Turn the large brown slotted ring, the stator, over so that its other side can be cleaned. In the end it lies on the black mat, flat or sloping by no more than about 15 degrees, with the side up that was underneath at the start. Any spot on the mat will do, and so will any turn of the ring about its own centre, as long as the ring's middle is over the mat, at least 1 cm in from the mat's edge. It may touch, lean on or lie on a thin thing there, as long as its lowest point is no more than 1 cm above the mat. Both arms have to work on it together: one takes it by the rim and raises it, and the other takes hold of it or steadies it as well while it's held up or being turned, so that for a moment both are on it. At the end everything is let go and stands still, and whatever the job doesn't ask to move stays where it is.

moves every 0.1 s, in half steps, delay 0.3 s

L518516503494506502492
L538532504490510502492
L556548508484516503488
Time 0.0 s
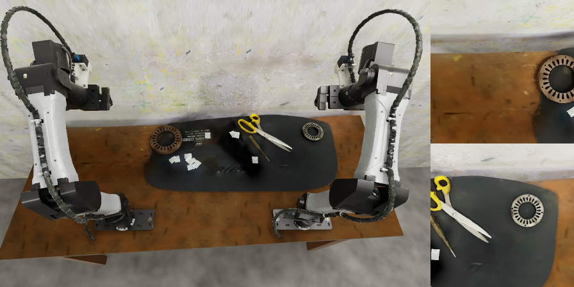C560 R593649373498587549600500503093 L415649370499588547600499503093

L562556509482516505492
L559554511482514507500
L557558514482514507492
L557560514482512507492
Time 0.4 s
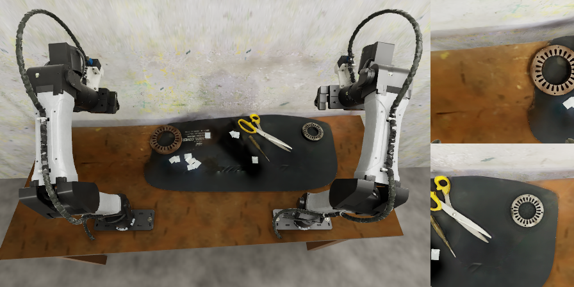C560 R593649373498587549600500503093 L422654370503591542600499495080

L557560514482512507500
L559560511482512507492
L557560512482514507492
L557562512482514507500
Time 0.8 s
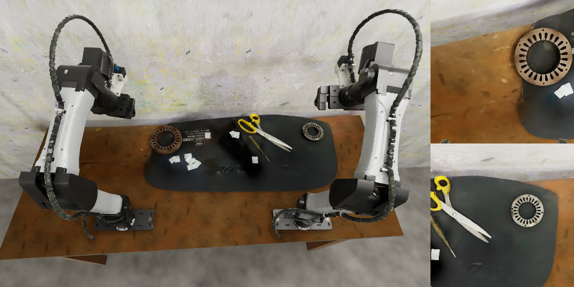C560 R593649373498587549600500503093 L433663371504595532599501483071

L557564512482514507492
L558564509482514507492
L556564510484514507500
L556566508484512507495
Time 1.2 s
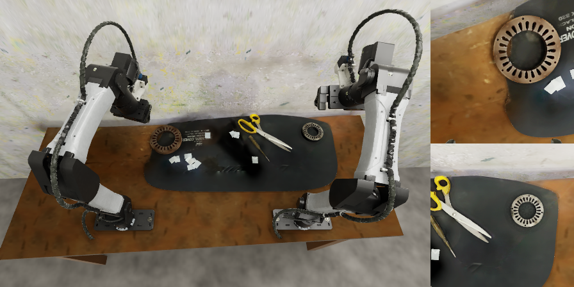C560 R593649373498587549600500503093 L443673372505598521596501473062

L554570508484512507495
L552570508482512507500
L550574506482512505500
L544570504484512505500
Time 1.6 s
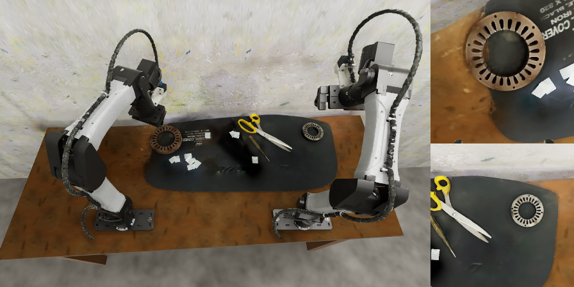C560 R593649373498587549600500503093 L453683374504599512593501463053

L540562502488510503500
L532552499488508503500
L524546497490506502500
L518542495492504502500
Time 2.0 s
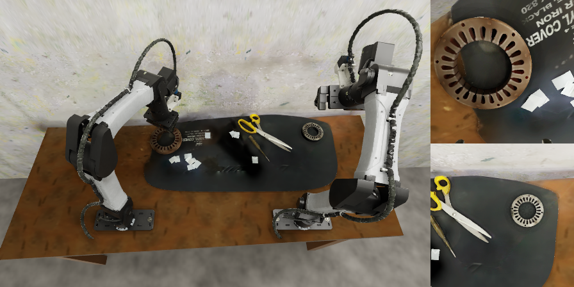C560 R593649373498587549600500503093 L461694375501600504590501456052

L512536493492504502500
L510532492492502502500
L508528492492502500500
L506528490492502500500
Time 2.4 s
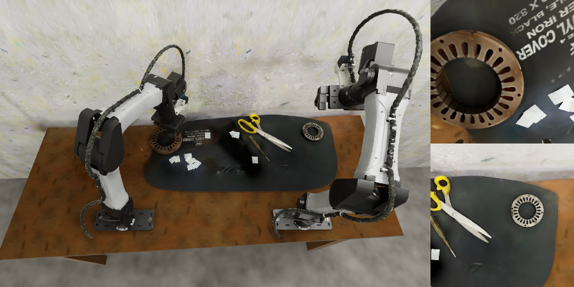C560 R593649373498587549600500503093 L465700376501600502588500453052

L505528488492502502500
L508528490492502502500
L505524488492502502500
L503520488492502502500
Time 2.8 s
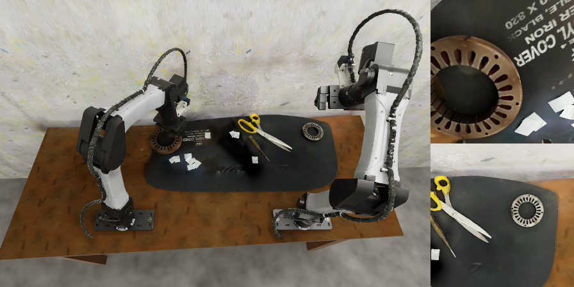C560 R593649373498587549600500503093 L466703377501600501588500453052

L501514488492502502500
L501512488494502502500
L499512488492502502500
L499510486494502502500
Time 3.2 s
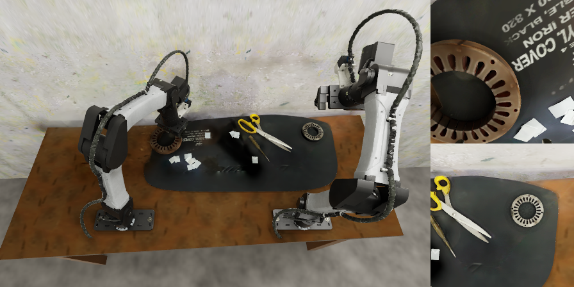C560 R593649373498587549600500503093 L466705377501600501588500452052

L499508488494500502500
L499506488
L500502492
L498502494
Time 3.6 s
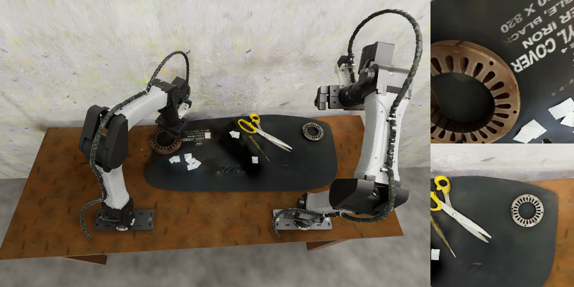C560 R593649373498587549600500503093 L467706377500600500588500452052

L498500496
L498500496
hold
hold
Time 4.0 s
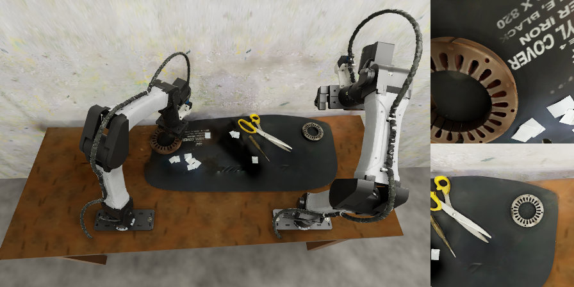C560 R593649373498587549600500503093 L467707376500600499587500451052

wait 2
L498514496
L498528492
L498542494
L504542504
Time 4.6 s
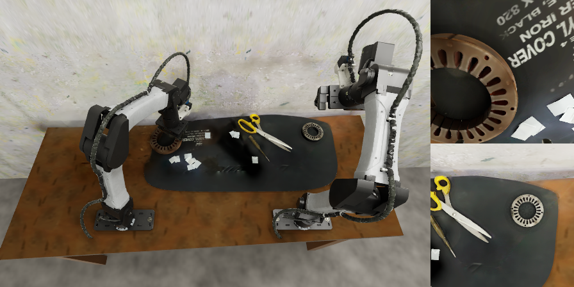C560 R593649373498587549600500503093 L466707375499600498588500452052

L509538512508502496500
L511534516508502496500
L511528516508502496500
L511524518506502496500
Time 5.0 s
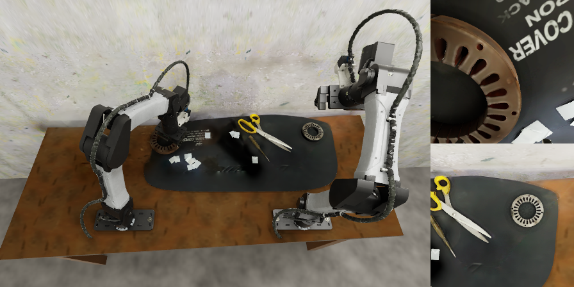C560 R593649373498587549600500503093 L465714372498600495588500452052

L509520516506500496500
L509518514506500496500
L507518512506502498500
L507518512
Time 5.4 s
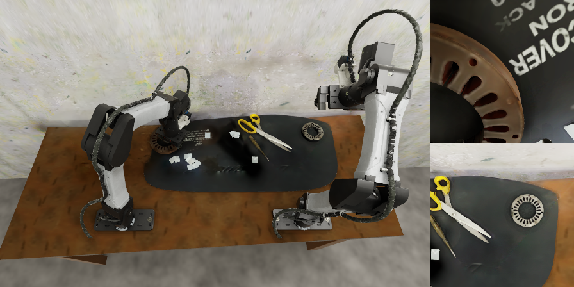C560 R593649373498587549600500503093 L465718372498600496588499452052

L507514512
L505508512504500498494
L505502512504500498494
L505500512
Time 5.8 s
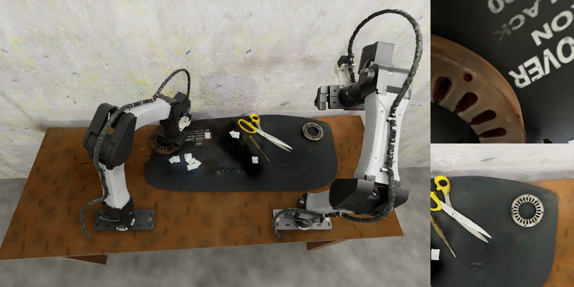C560 R593649373498587549600500503093 L465721372499600496588499452052

L505500512
L504500510
L504500510
L502498508504502498460
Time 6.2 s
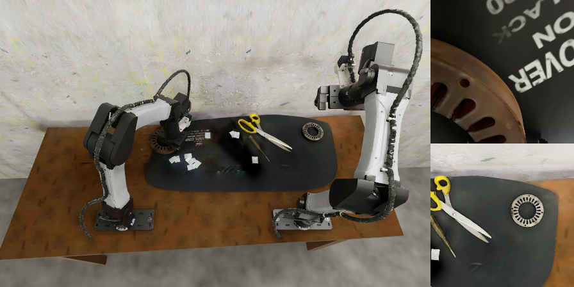C560 R593649373498587549600500503093 L465722372499600496588499452047

L502498506502500500460
L504498502500500498471
L504498502500500498471
L504498502500500498471
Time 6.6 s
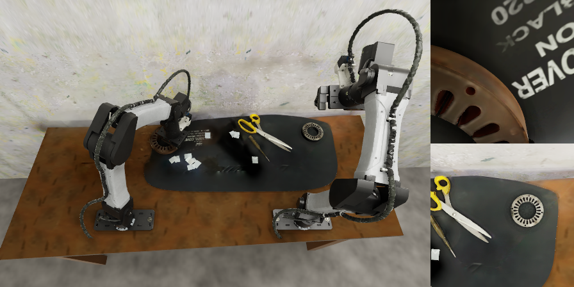C560 R593649373498587549600500503093 L465722373499600498588500452030

L504498502
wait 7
R480510497498498508500 L506474500500498492490
R462522494495496516500 L508450500497498486490
R436534491493492528492 L514424495495494474490
R419538488492492536492 L520402491493494468490
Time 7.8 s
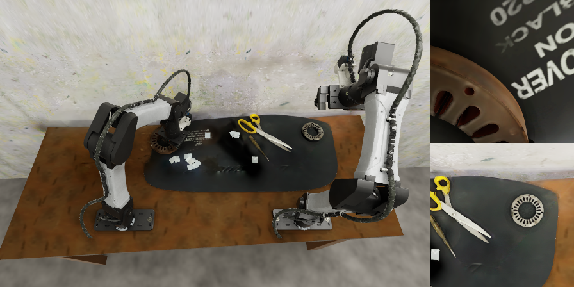C560 R593649373498587548600500503093 L466722373499600497588500452030

R421528487496494536495 L514398489497494470490
R417526488496494538495 L514388489499492468490
R413526488496494542500 L514380491503492466490
R421522489496494538500 L512384497507492470490
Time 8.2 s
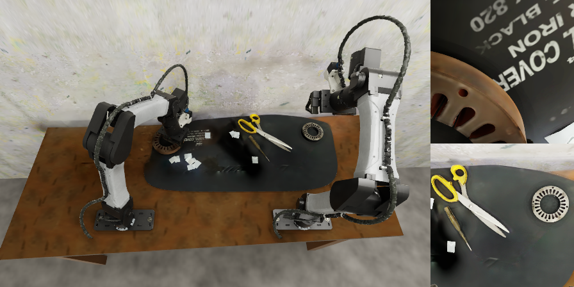C560 R585655371487590543599511506085 L469718373512599491588485456029

R419524490496494540500 L514384499509490468490
R413524490496492544500 L520386497506490464490
R423520489496494540500 L518396495507492466490
R420516492496492542492 L522394495506490462490
